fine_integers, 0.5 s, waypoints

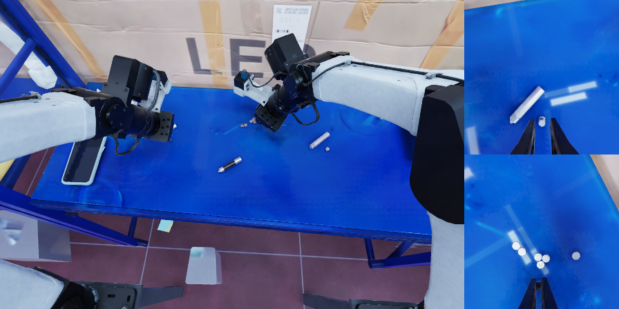R 441 -30 29, 23 37 -90, 86 -50 1, 8. L 391 208 55, 47 -10 -88, -20 -98 1, 18. Camera 60 4 556, 46 6 -89, 6 -100 -4
44076,-3011,2946,-24852,-14348,-5781,803,39090,20764,5469,29767,-2925,7652,1819

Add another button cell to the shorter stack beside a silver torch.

38602,-16048,9158,-28270,-8233,-6674,452,45036,7054,8281,28254,-7364,7457,1892
